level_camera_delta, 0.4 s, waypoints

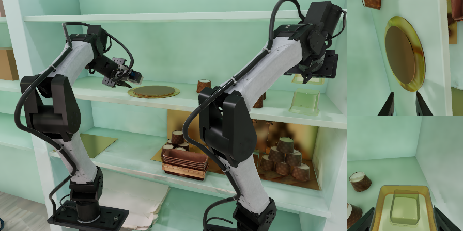R 389 115 702, 48 37 80, 87 -4 -50, 75. L -158 186 878, 51 56 65, -35 83 -44, 27. Camera 553, 0 34 94, 100 0 0

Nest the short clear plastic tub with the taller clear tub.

R520523529498506507499 L500500500500500500501
